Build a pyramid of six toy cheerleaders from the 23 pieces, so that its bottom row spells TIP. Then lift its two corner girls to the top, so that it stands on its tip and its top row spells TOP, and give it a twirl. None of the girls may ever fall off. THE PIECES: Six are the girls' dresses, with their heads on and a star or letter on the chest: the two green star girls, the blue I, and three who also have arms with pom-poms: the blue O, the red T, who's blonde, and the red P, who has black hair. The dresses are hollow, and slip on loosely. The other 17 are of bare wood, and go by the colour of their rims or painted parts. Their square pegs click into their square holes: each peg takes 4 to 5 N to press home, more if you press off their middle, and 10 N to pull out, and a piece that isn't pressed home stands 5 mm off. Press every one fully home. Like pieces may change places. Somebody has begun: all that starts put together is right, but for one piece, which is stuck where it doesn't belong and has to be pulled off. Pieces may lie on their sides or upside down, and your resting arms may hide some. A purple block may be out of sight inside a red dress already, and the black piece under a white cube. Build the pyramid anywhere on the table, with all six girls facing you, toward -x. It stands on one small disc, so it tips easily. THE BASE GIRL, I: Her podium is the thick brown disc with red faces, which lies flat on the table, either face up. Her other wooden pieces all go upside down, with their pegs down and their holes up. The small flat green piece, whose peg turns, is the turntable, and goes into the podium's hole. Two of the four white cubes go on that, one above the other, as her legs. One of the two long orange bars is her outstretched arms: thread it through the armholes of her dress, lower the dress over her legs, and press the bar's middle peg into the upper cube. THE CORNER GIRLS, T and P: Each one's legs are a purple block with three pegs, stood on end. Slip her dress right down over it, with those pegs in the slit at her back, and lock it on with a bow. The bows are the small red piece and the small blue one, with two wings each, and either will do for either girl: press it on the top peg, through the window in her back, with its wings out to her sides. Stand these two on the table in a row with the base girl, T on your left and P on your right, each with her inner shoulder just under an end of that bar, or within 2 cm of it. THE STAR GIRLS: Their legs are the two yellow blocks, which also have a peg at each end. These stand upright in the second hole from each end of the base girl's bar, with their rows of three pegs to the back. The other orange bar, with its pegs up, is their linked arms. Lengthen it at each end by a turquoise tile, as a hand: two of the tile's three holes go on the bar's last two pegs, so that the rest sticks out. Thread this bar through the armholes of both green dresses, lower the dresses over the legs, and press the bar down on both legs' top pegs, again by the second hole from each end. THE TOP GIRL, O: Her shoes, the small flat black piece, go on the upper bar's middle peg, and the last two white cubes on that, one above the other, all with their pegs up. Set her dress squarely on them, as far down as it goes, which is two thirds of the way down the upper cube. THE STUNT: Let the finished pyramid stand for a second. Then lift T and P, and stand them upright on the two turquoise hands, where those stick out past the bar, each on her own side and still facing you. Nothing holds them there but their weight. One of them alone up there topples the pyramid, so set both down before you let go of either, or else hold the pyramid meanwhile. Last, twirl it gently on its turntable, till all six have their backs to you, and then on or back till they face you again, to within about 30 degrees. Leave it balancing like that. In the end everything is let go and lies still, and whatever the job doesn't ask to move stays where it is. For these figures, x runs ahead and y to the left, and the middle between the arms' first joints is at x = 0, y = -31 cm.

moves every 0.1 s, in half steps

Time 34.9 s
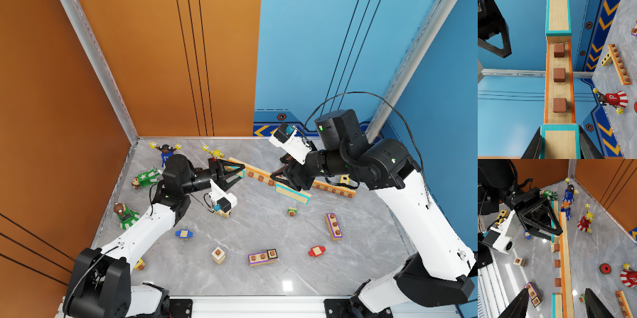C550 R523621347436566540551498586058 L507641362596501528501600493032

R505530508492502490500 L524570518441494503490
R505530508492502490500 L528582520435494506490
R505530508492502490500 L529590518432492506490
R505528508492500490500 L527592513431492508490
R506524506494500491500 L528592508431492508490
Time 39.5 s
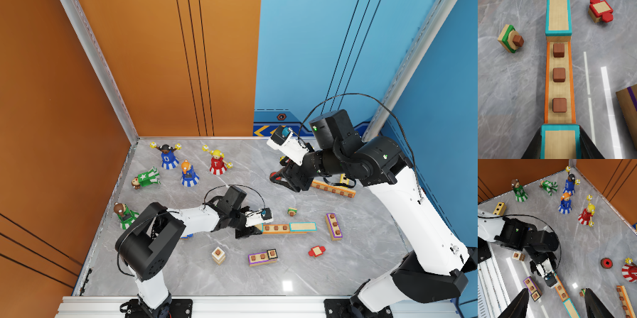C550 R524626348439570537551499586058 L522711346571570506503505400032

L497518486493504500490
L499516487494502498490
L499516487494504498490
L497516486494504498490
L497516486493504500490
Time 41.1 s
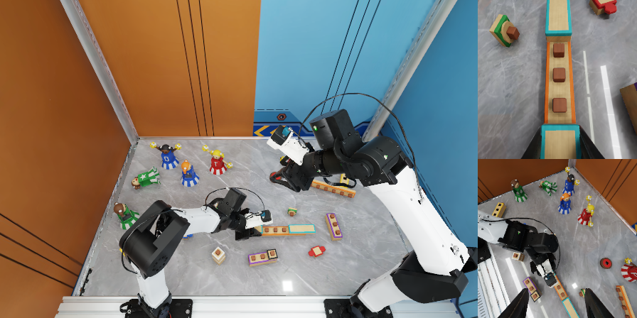C550 R524625348440570538551498586058 L522715346570571505503504400032

L499524483492504497490
L498524480492504497490
L498524480491504499490
L499520483491506499490
L499516483492506497490
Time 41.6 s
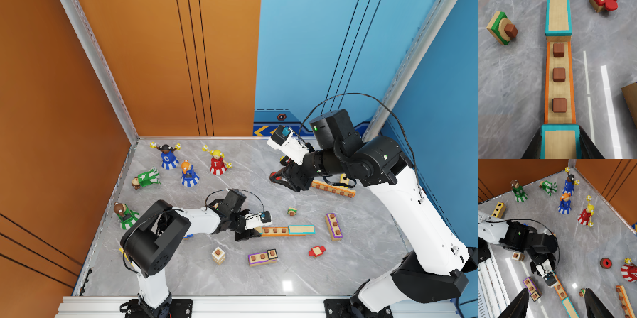C550 R524625348440570538551498586058 L522716345571571505503504400032

L499516483491504499490
L499516483491504499490
L499516483491504499490
L499516483491504499490
L499516483491504499490
L499516483491504499490
L499516483491504499490
L499516483491504499490
L498516485491504499490
L495514485493504500490
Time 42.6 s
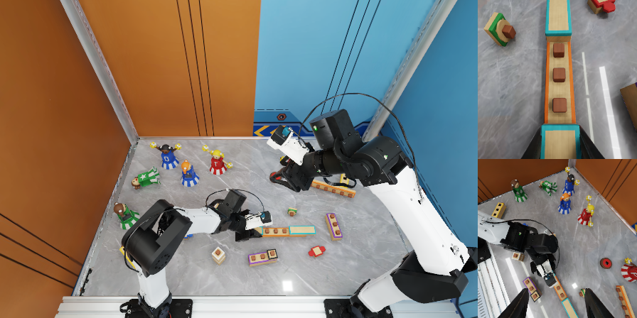C550 R524625348440570538551498586058 L523716345572570504502503400032

L495514485493504500490
L494514487494502501490
L494514487494502501490
L494514487493502503490
L493514488493502503490
L493514488493502503490
R513480520503508502500 L496510495496500502518
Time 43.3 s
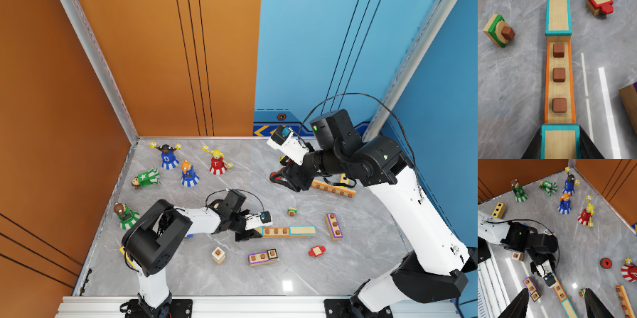C550 R524625348439570538551498586058 L523716345572569503502503400032

R526460541505514503500 L497504501499498502518
R528464542505514503500 L498502503501498503516
R531474548502516501500 L496502500501500503500
R532484547498516499500 L495504497498500503500
R529484547500516500500 L494506494
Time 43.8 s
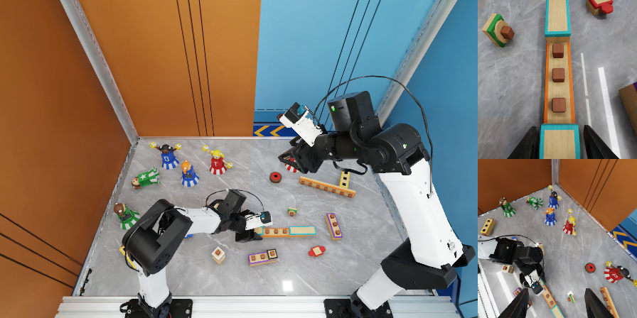C550 R529613358440563550560494580058 L523716345572569503502502400048

R535480549503516502500 L482498491497502505500
R540478549506518502500 L471490489497502505500
R539474551506518502500 L466484486494504506500
R521488537503510502500 L458470488497502505500
R508506521 L451462488
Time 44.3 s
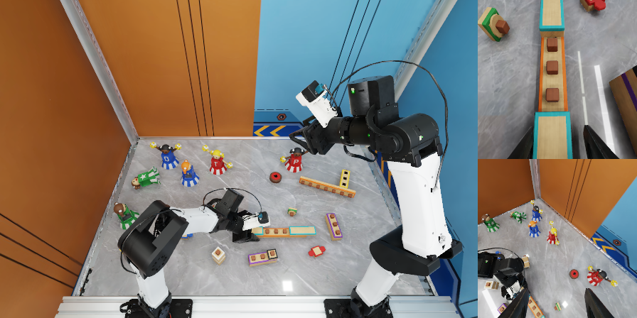C550 R536604366443555561568491572058 L519714343571570500501500400048

R501522510493502496500 L445454486496500507500
R497520508495500497500 L439454480492498509500
R497520508495500497500 L442454465483494520500
R497518508 L446452454478492531500
R498506506 L456444443476490542500
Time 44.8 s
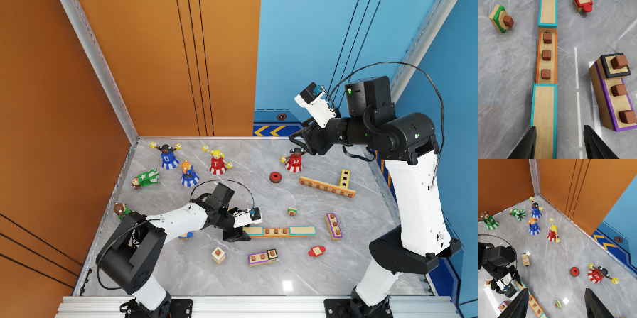C550 R536606367444557560568492572058 L511705340566575498504494400048

R497506505 L456444439475486550500
R498504503 L460450432477484554500
R500504504 L459456434480482558500
R500504504 L468466446487480558500
R500504504 L477470457493480560500
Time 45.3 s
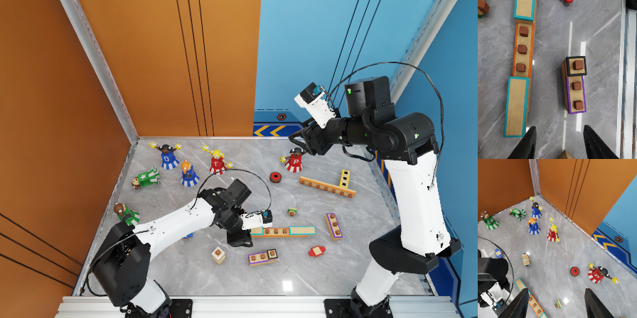C550 R536607367444557560568492572058 L511694329545589492510487401048

R500504504 L492486469497480560500
R498504503 L502504478501482562500
R500504504 L514522485505482563500
R500504504 L520528491510484563500
R500504504 L503518499510484547500
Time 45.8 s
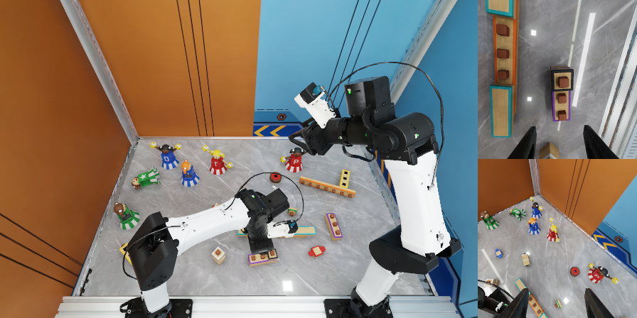C550 R536607367444557560568492572058 L520695323520598494516491402048

R498504503 L500512504511488535500
R498504503 L495506504509492527500
R500504504 L507502507510496521500
R500504504 L510506504508500517500
R500504504 L504504500506500516500
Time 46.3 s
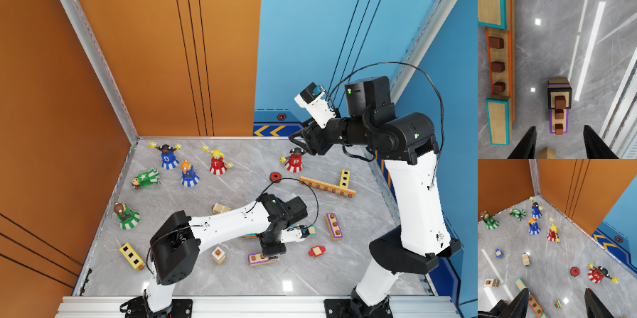C550 R536607367444557560568492572058 L527698322509600497518496402048

R500504504 L500502504506500516500
R498504503 L497500505508498514500
R498504503 L494500506508498514500
R500504504 L495500504506500513500
R500504504 L497500505506500513500
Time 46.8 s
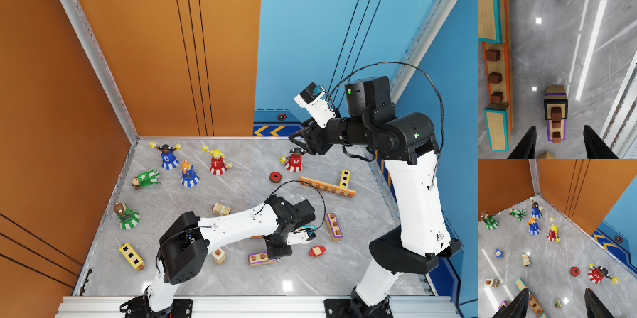C550 R536607367444557560568492572058 L531699322507600498517497401048

R500504504 L491500506506500513500
R498504503 L484498506506498513500
R498504503 L481496507506498513500
R500504504 L480496509504498512500
R500504504 L481496507504498512500
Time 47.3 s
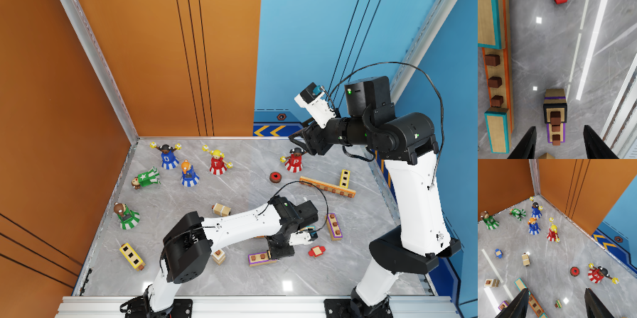C550 R536607367444557560568492572058 L532700322506600499516498401048

R500504504 L480498506504498512500
R500504504 L480498506505498510500
R500504504 L481496507505498510500
R498504503 L481496507505498510500
R498504503 L481496507505498510500
R500504504 L481496507505498510500
R500504504 L481498507505498510500
R500504504 L484498506504500509500
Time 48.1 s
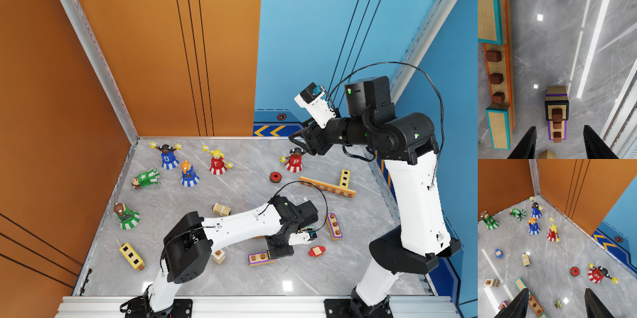C550 R536607367444557560568492572058 L531700322504600500517499401048

R498504503 L488498504503500507500
R500504504 L491500504501500506500
R500504504 L491500504
R498504506 L491500504
R498504503 L493500503
R498504503 L493500503
R500504504 L493500503
R500504504 L493500503
R500504504 L493498503
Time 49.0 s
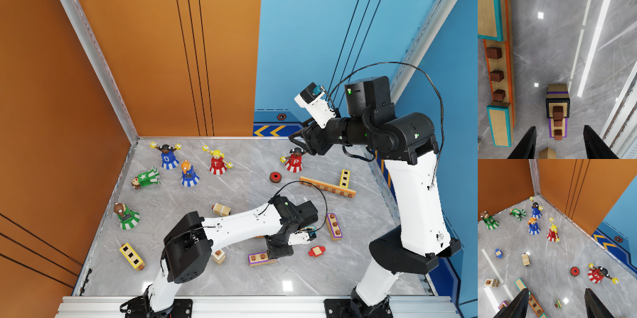C550 R536607367444557560568492572058 L530699322503600500517499401048

R500504504 L493500503
R498504503 L493500503
R498504503 L496500502
R498504506 L496500502
R500504504 L497518505503500502515
R500504504 L496532510506500502515
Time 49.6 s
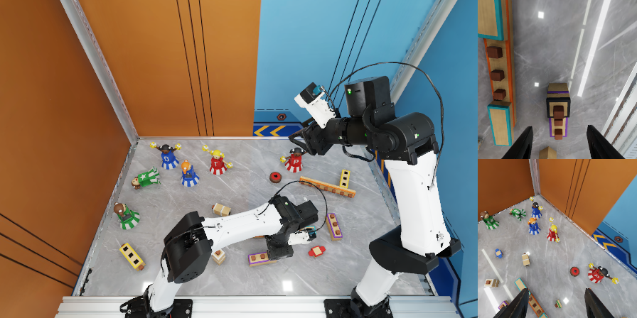C550 R536607367444557560568492572058 L530700322503600500517500401058

R500504504 L496536510505500503509
R498504503 L494540506
R498504503 L497536505
R500504504 L494530501
R500504504 L494528501
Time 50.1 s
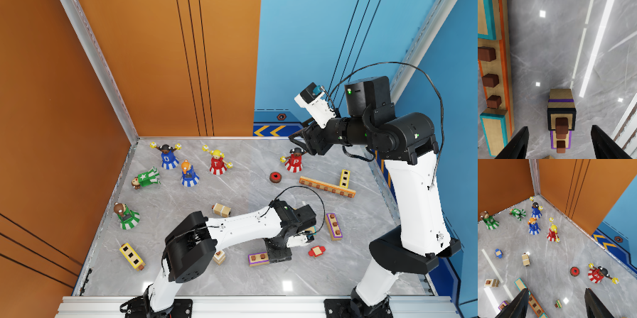C550 R536607367444557560568492572058 L530705323502600502517501401063

R500504504 L494528501
R500504504 L493530500
R498504503 L493526500
R498504503 L491526499500500504500
R498504506 L488526500498500506500
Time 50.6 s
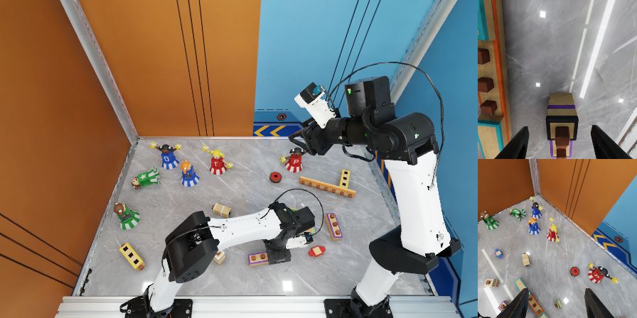C550 R536607367444557560568492572058 L530708323502600502517501401063

R500504504 L485526498498500506500
R500504504 L485522498498500506500
R498504503 L488516497
R500504504 L491512499
R500504504 L491512499
R500504504 L491512499
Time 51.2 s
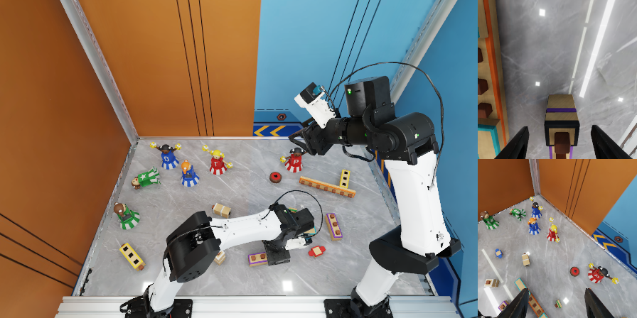C550 R536607367444557560568492572058 L529709323501600501517501401063

R498504503 L492510497
R500504504 L494506498
R498504503
R498504503
R498504503
R500504504
R500504504
R498504503
R500504504
R498504503
R498504503
R498504503
R500504504
R500504504
R500504504
R498504503
R498504503
R498504503
R500504504
R500504504
R498504503 L500500500500500500460
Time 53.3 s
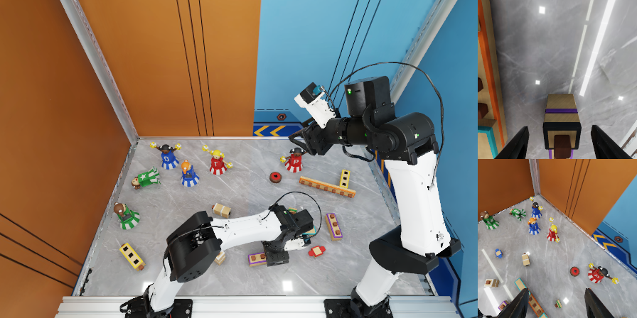C550 R536607367444557560568492572058 L528711323500600501517501401063

R498504503 L500500500500500500460
R500504504 L500500500500500500460
R500504504 L500500500500500500470
R498504503 L500500500500500500470
R498504503 L500500500500500500470
R498504503
R500504504
R500504504
R498504503
R498504503
R500504504
R500504504
R500504504
R500504504
R498504503
R498504503
R498504503
R500504504
R500504504
R500504504
R498504503
R498504503
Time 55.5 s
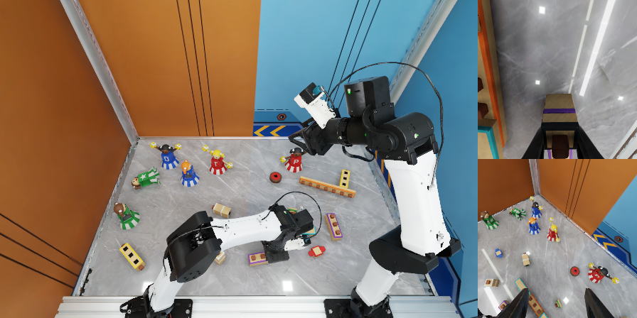C550 R536607367444558559568492572058 L528711322500600501517501401031

R498502503
R498502503
R498502503
hold
hold
R500496500
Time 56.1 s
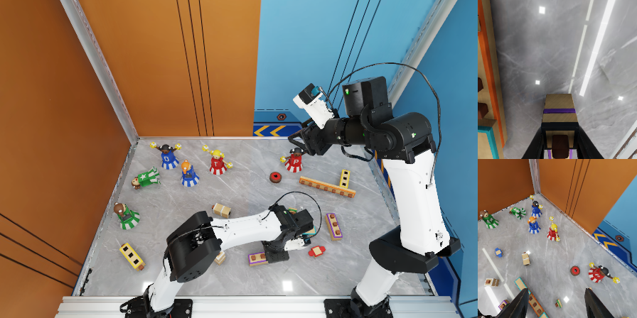C550 R536608367444558559568492573058 L528711322500600501517501401031

R500496500
R500496500
R500494500
R500494500
R490512496502484494506 L497484498499500502490
R479530492501470487506 L493466493495500504490
R471556486500456481500 L505450496498502496490
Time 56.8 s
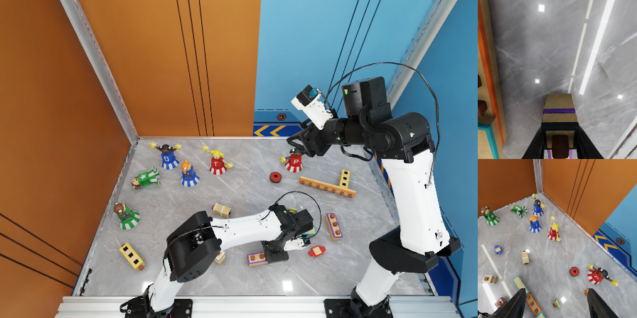C550 R535608367443559558565490575063 L527710322499600501517501401031

R465578485495446478500 L523436501500502486490
R465586480494442480500 L539432494503506469490
R466576476496440483500 L548424488506508454490
R466584471494438487500 L549414479507512440490
R468582465494436491500 L547410471508516436490
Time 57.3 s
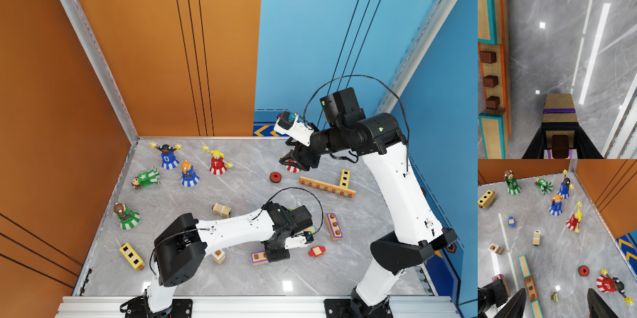C550 R530625364438570536537486592063 L530703321510599502516501401031

R471586460493434496500 L544412464507518433490
R473580457493434500500 L544414461508520432490
R478552464495450504500 L540432471506516447490
R480546461496452510500 L536430473503516447490
R481556455494450510500 L532428473499516445490
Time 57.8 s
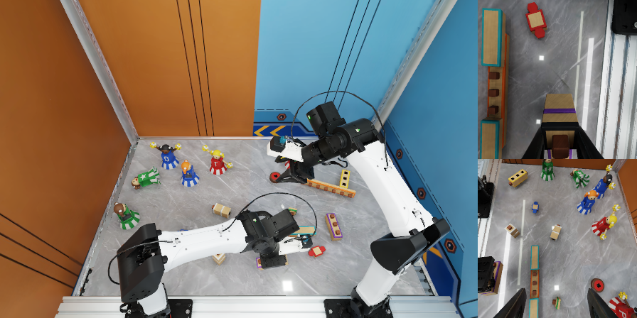C550 R526641358433574510503490599063 L533694314540592503508499400031

R487576446486450510500 L514422483491510444490
R490572441484452514500 L510408499485502441490
R491542454489464514500 L520416510489500450490
R496512469491482511500 L513416520486498451490
R497494482491494506500 L507412523483498449490
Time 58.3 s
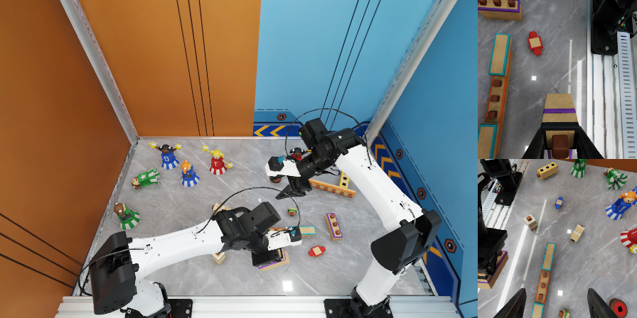C550 R526653352432572492483495598063 L531685314559580496508489401031

R501496484491500504500 L491400532483494442490
R501496484489500502500 L486384534486494436490
R501496484489500502500 L500400514493500448490
R501496484489500502500 L497398512496504447490
R501496484489500502500 L487398513495506445490
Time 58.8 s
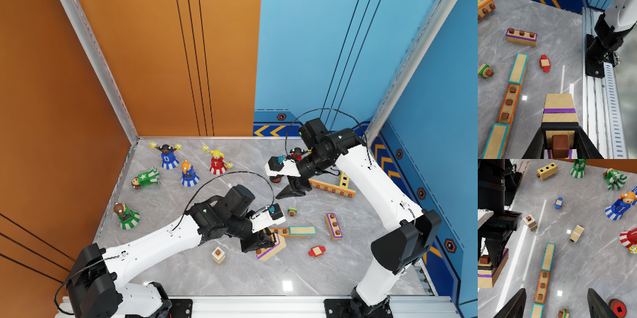C550 R526653352431572492483495598063 L527675320576565496513479403031

R501496484489500502500 L484410514498504451490
R501496484489500502500 L477398509502506449490
R501496484489500502500 L475390503504510446490
R501496484489500502500 L472400499506510449490
R501496487491500504500 L465396503513508449490
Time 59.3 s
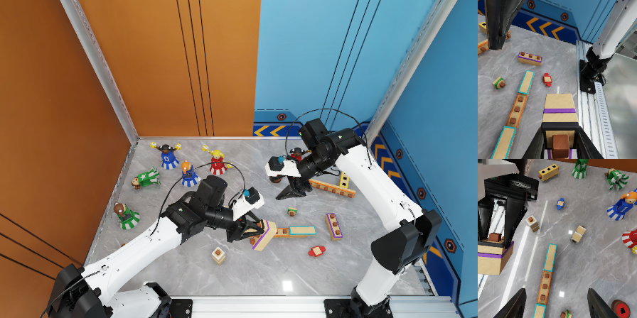C550 R526653351431572490483497599063 L519663326590544498511471405031

R502498489493500503500 L461394499519510448490
R500498493 L457396501522508450490
R499500494 L465402521533502452490
R500500496 L477410540542498456490
R500500496 L497430560546492461490
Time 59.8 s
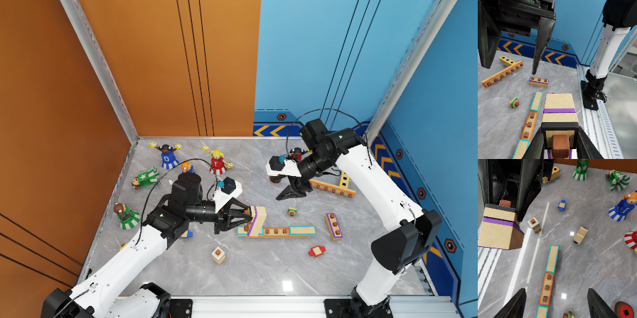C550 R526653351430571489484499599063 L512653331597524505511477403031

R500500496 L510442566546490465490
R500500496 L520450562544492469490
R500500496 L514450549538492474490
L509456539534492477490
L506462528531494482490
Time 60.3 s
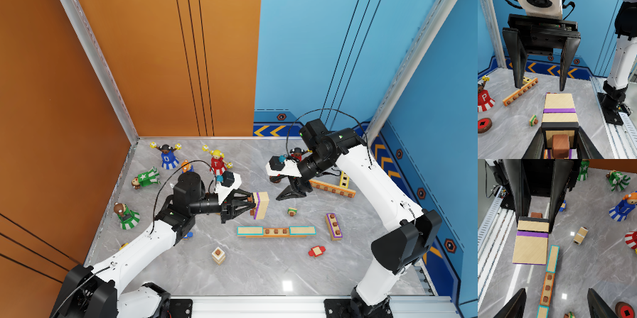C550 R526653350430571489484499599063 L514652343598511514515490402031

L506474525525496483490
L505478522521496485490
L504476517520496487490
L503472514519498489490
L504472512519498489490
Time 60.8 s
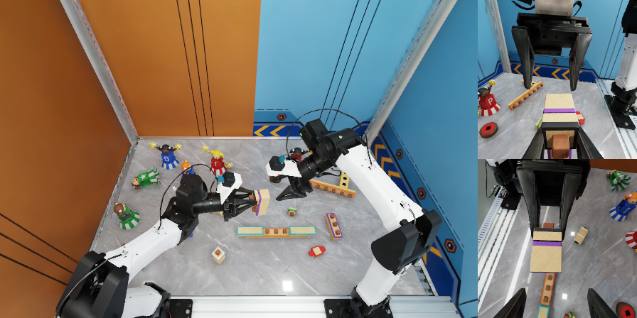C550 R526653350430571489483499599063 L516655346598507516516493402031

L504476512519498489490
L502478511516498489490
L503474507515500491490
L501468503515500491490
L500468500515500491490
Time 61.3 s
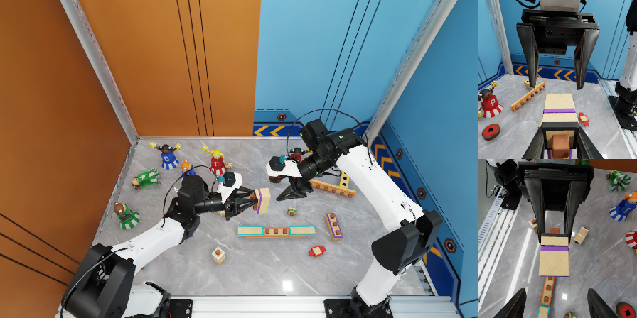C550 R526653350430571489483499599063 L516656348598505517517494402031

L500468500514500492490
L500470500514500492490
L500472500513500494490
L500472500513500494490
L500472500513500494490
L500472500512500493490
L500472500512500493490
